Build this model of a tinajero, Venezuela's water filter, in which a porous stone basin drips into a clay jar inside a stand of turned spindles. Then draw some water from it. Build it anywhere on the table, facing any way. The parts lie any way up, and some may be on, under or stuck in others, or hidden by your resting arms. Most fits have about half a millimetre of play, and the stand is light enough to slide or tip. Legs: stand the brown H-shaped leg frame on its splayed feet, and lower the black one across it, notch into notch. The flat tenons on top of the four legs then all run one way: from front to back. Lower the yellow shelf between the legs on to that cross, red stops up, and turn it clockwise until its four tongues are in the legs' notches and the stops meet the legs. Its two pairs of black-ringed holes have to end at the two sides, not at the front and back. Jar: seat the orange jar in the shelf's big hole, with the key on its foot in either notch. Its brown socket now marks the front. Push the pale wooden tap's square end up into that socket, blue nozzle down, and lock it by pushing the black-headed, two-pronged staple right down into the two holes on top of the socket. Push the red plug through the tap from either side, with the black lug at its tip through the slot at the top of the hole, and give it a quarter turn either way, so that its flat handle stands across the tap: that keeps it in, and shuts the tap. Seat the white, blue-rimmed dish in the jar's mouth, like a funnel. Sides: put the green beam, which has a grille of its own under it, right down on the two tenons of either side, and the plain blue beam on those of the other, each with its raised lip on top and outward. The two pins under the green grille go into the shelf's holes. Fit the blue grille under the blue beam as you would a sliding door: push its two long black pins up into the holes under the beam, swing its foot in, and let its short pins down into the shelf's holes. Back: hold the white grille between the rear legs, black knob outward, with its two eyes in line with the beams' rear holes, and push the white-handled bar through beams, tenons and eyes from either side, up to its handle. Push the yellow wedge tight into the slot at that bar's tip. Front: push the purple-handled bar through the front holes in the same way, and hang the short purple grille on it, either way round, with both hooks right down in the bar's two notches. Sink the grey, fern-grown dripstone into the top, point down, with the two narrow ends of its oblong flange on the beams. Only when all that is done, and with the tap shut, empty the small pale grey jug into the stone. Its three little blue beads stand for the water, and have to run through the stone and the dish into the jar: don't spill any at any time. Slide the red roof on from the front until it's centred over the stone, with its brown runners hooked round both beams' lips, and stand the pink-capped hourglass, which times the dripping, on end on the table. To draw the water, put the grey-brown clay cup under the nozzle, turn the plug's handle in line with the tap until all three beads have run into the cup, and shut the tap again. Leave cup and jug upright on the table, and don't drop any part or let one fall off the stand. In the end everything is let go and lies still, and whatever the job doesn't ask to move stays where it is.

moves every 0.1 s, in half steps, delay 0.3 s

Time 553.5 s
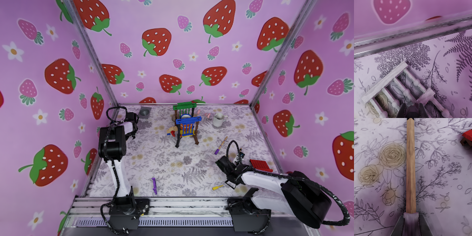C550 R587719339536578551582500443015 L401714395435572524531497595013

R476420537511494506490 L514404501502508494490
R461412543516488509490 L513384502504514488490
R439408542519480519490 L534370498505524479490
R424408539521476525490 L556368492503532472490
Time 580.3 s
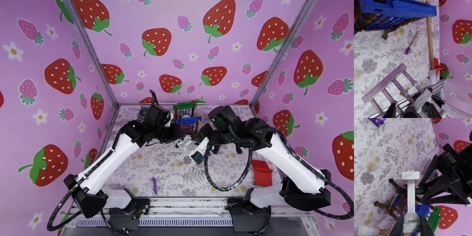C550 R519632335439573530442433545018 L506643349566568533573432495036

L444452454496506502500
L446460452495508504500
L454474454492508504500
L463482456492508504500
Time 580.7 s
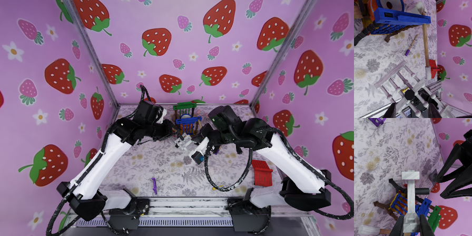C550 R519632335439573530442433545018 L498634347566566535572431494036

R501484498500502500490 L477494461492508504500
R501470496499504502490 L487500468493508502500
R508448506499516504490 L492504474494506501500
R511436518498524509490 L494504481496506502500
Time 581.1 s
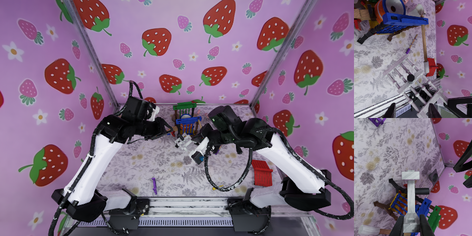C550 R519632335439573530441433545018 L492629344565567535573432495036

R517448535494536511490 L496502482
R524462545492542511490 L495502484
R527474555489548512490 L495500486
R528476563489552514490 L497498490
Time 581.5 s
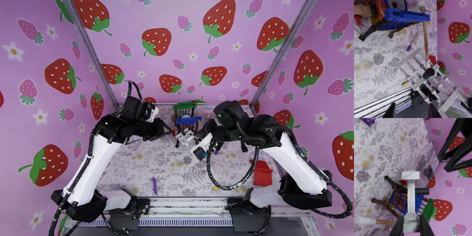C550 R521621336437569536450429549018 L492629342565568533574432495036

R526478566490552517490 L498484496502502501508
R526480566490552520490 L499470502505500504508
R526480569489552522490 L498462509512500511500
R524478572492552524490 L500474517515498521500
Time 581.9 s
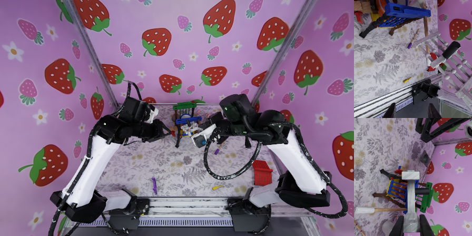C550 R526617343443567548468428562018 L491629341566569531574433494039

R523478574494552525490 L499490522519498531500
R523482574493552527490 L499500524524498538500
R521484575494552528490 L500502527530498540500
R523486577493550530490 L500500530535496540500
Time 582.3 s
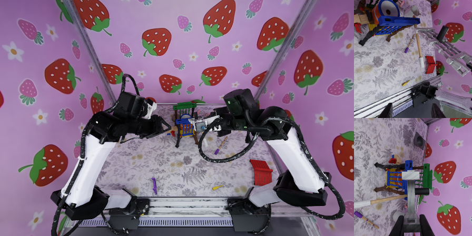C550 R532616352451566557491431571018 L491619341564567537576436486043

R523488577495550531490 L503498532540496540500
R523492577495550531490 L507494535543498539500
R520498577493550530490 L511490536544498538500
R521506580491550528490 L516482539547498534500
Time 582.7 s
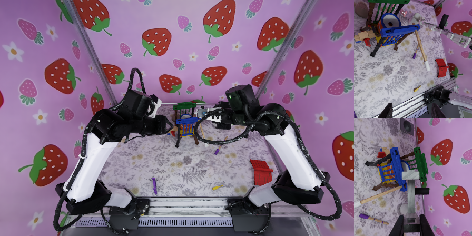C550 R538616360459564565517435574018 L493617342555570546584452474043

R522514581490550530490 L523478537551500532500
R525514581492550531490 L527474535552500531500
R525516578492548531490 L533472532553500529500
R524524579490548530490 L537474530551500528500
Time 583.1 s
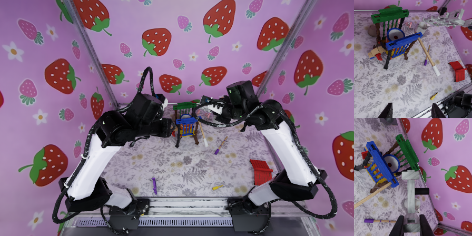C550 R543618370468564570542443571018 L495615342546568558588473462043

R521536580487548531490 L544478528550500530500
R521544580486548529490 L549480524550502530500
R517550577486546529490 L555480516551502528500
R516554576483546530490 L559482511551502528500
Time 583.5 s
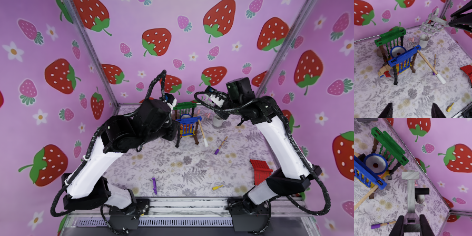C550 R548621379477565572565454561018 L500611343542558570587494452043

R513562574481546529490 L562482503551502525500
R511568573481546529490 L564482500552502524500
R504572565479544529490 L566488494551504525500
R501574560479542529490 L568490488549504524500
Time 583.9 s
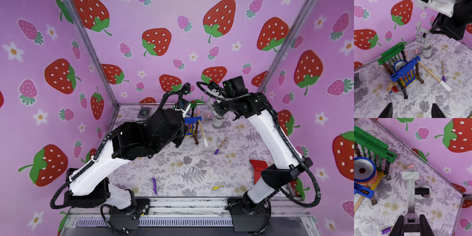C550 R552631388485571569582469549018 L508608341541546578582518446043

R496552546486530522490 L548488496538498516500
R484556538483526520490 L549494491537498514500
R472560531482526521490 L553504485537500517500
R474552528484522518490 L549512484531500515500
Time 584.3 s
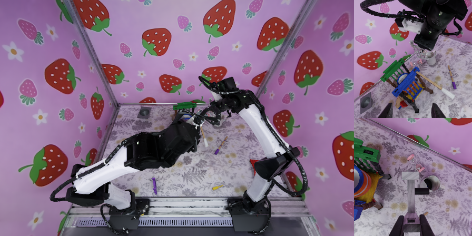C550 R553643395491578562593484534018 L518608337543535583573540446043

R464560518479520515490 L554520478533502517500
R456560510478518513490 L558524475536502519500
R448544499482514511490 L565540466538504523500
R444532488484510508490 L563546465539506524500
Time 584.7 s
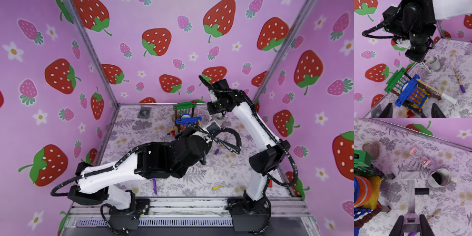C550 R551652398492583555597494524018 L525610334543526586566555450043

R458516489491506506490 L547532477531502515500
R475506497495506504490 L540538480529502514500
R490506503 L538544478529502514500
R495506506 L531544481525502513500
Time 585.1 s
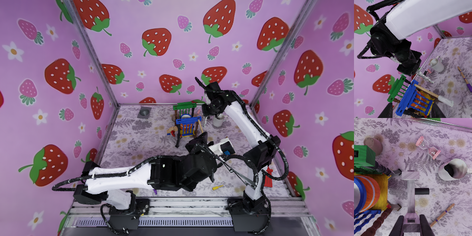C550 R543657396491587549598500519018 L534619328546519587552574456043

R494508508 L529552481525504516500
R494510508 L527558487528504516500
R495510506 L522558487524504515500
R498506503 L516564492525504516500
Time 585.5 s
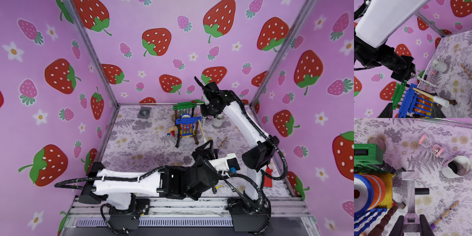C550 R543656396491587549599501517018 L538626326549513586541584464043

L511562498527504515500
L507558500523504512500
L502562507524506515500
L497562510527508515500
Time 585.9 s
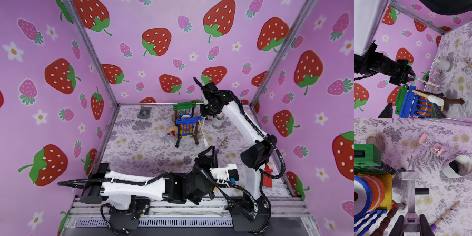C550 R542658397491587548599501517018 L540637325550509586529592474043

L496556512523506512500
L487556521527506515500
L485548524528506513500
L481542526524506511500
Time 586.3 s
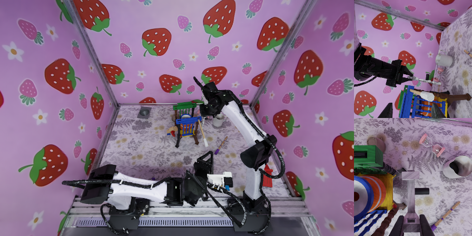C550 R542658397491587548599501517018 L538649326553505585515598485043

L484532528521506508500
L488518526518506503500
L488514526516506502500
L489516522513504502500
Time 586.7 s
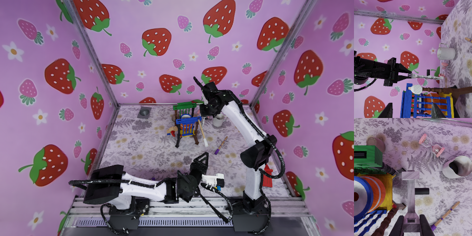C550 R542657397491587548599501517018 L535656330555501584504600496043

L493516512509504502500
L497512510506504499500
L499510512
L498512516
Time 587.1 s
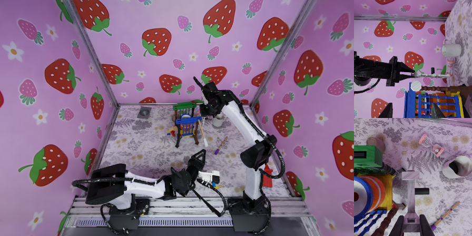C550 R542657397491587548599501517018 L533657335556497583500600504043

L498514516500502500500
L498514516
L499514512
L501514506
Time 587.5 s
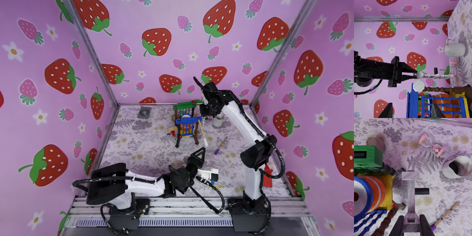C550 R542657397491587548599501517018 L533657337557495582500600506043

L502516501
L500516500
L500516500
L499516502
